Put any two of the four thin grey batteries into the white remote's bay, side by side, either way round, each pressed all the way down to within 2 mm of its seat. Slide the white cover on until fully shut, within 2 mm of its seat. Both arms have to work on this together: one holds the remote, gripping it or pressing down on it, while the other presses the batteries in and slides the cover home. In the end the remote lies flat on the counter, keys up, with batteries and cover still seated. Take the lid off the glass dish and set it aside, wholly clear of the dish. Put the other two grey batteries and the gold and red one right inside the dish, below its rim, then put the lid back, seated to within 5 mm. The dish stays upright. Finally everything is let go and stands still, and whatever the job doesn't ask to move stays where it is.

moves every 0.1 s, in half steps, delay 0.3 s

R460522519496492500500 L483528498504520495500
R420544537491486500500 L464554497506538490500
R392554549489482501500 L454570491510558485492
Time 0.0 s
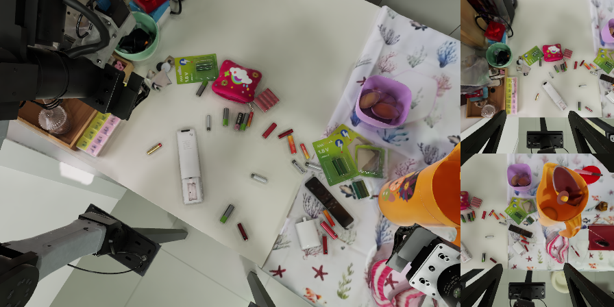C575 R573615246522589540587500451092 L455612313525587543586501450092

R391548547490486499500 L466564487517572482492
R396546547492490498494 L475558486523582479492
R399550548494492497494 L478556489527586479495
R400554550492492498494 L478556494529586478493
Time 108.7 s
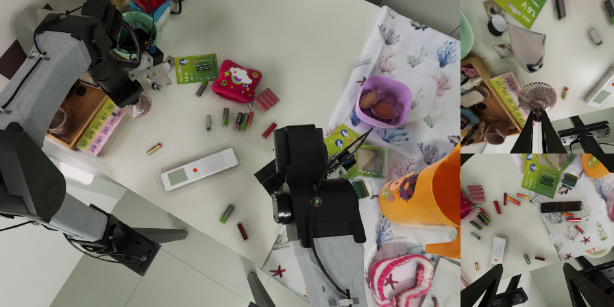C575 R533641267512597520562508422091 L443666327506600503568498427013

R592422439513456486500 L499542489496494505490
R590416444513454482500 L499516498
R591404449517454477500 L500510504
R592396451522452474500 L500506500
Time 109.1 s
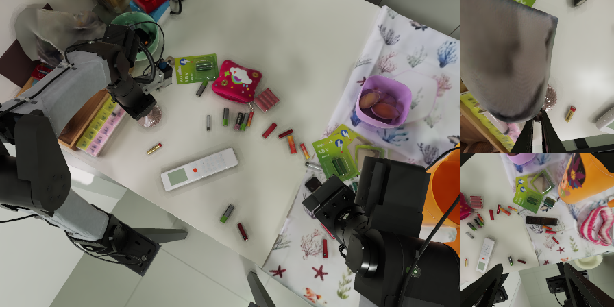C575 R552632257515596525571507430091 L444680325506600501572496430013

R589396450523452472500 L500504500
R549418469518458479500 L499504498
R508440489515466485500 L499504498
R484458504512474493500 L498504496
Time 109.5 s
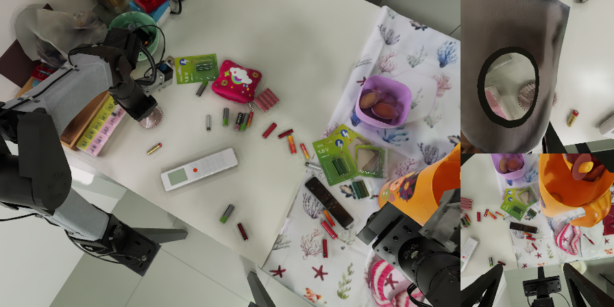C575 R570624249521593530578502438091 L444681326506600502572497431013

R482462505512482498500 L498504496
R483462502512488498500 L500504496
R486462503514490497500 L500504496
R489470501512494498500 L500504496
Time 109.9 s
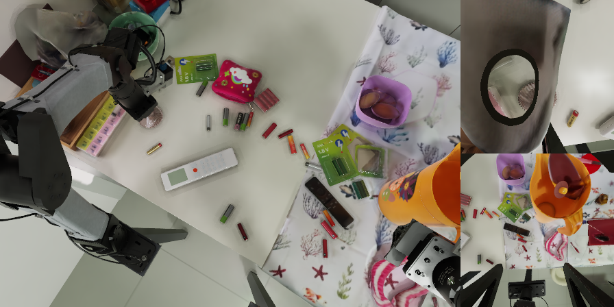C575 R575620246523591534585498448091 L444681326506600503572497431013

R493480499509496500500 L498504496
R496488497 L498504496
R499496498 L498504496
L498504496
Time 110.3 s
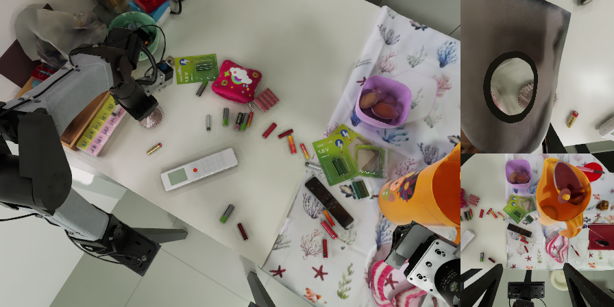C575 R573616247522589540588500452091 L444681326506600503573498432013

L498504496
L498504496
L498502496498502501518
L498502496498502501518
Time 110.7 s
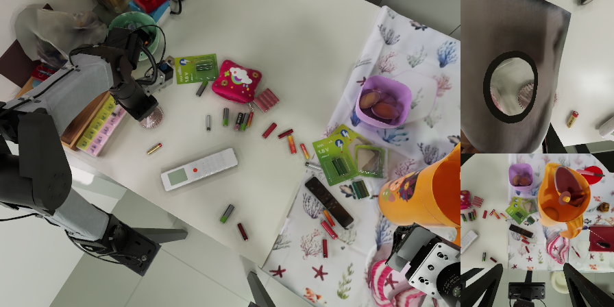C575 R573615247521589541588501453091 L444681326506600503573498432013

L498500496498500501514
L500494504
L500468504
L502446504
L505408502506502499500
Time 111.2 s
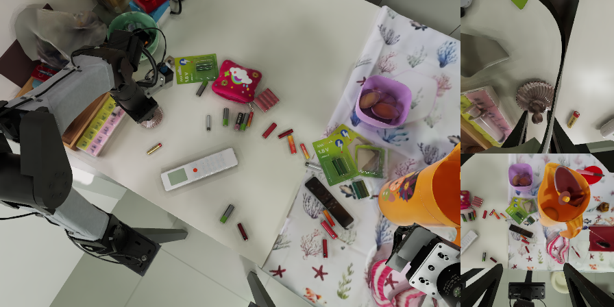C575 R573615247521589541588501452091 L443682325504600501573498432029

L510374510514504497500
L520392478519510497495
L527428445520516496495
L529474407511520499500
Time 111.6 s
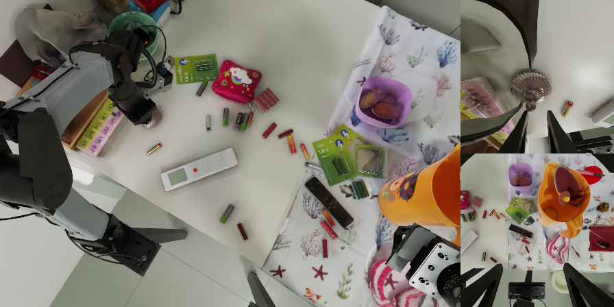C575 R573615247521589541588501452092 L443678321503600494572494431029

L524504394504522500500
L515536435504514500500
L506560474507506496500
L500542496
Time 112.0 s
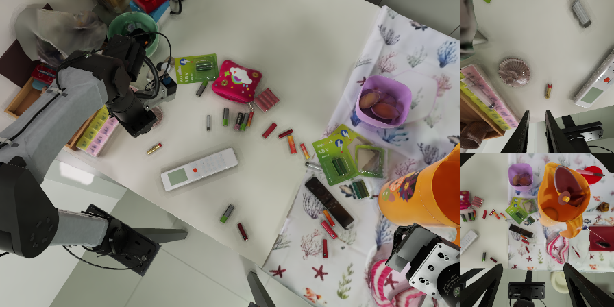C575 R573615247521589541588501452092 L448671306503600497564496423025

L499514494
L502494504
L502492508
L502492508
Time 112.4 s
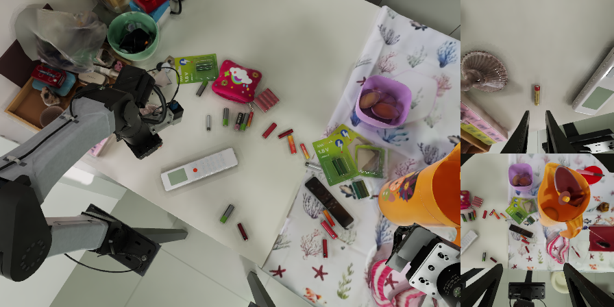C575 R573615247521589541588501452092 L448680302503600499562497422025

L502492508
L501492506
L501492506
L501492506
L503492505
L503492505
L503492505
L503492505
L503492505
L503494505
L503494505
L502496504
hold
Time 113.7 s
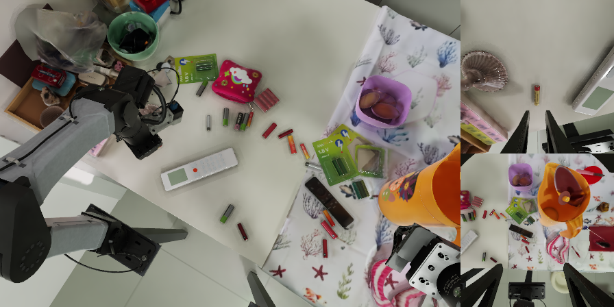C575 R573615247521589541588501452092 L448679303503600500562498422025

hold
hold
L498532496
L497564495
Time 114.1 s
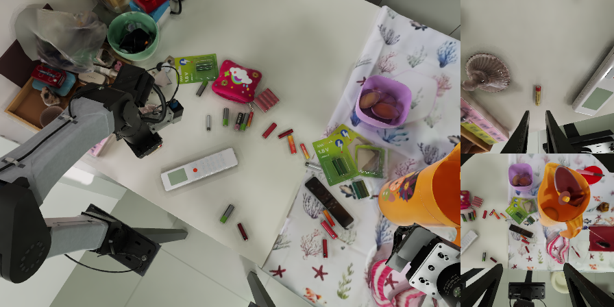C575 R573615247521589541588501452092 L449679303504600501562498422025

L494568485
L489562467485500506500
L490546473487500505500
L490540478488500504500
L491536475488500504500
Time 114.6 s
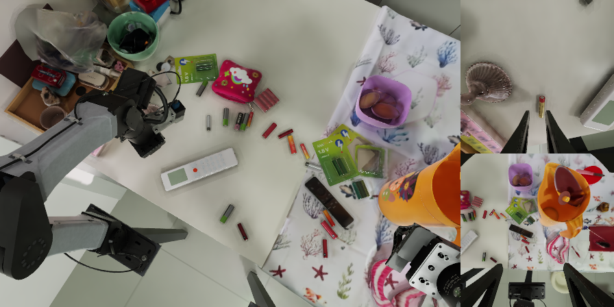C575 R573615247521589541588501452092 L450683306505600506562501421025

L491532475488500504500
L491528475490500503500
L490528478490500503500
L491526475488500504500
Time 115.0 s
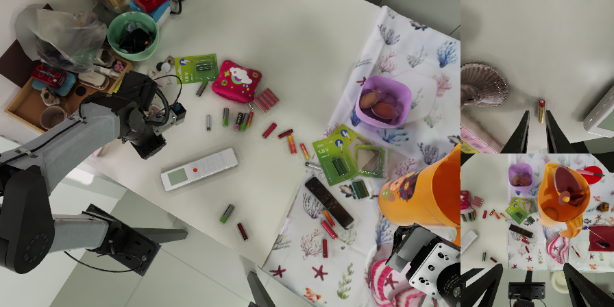C575 R573615247521589541588501452092 L449686305505600505561501421025

L490526478490498503500
L492520481492498502500
L494512489
L498504496
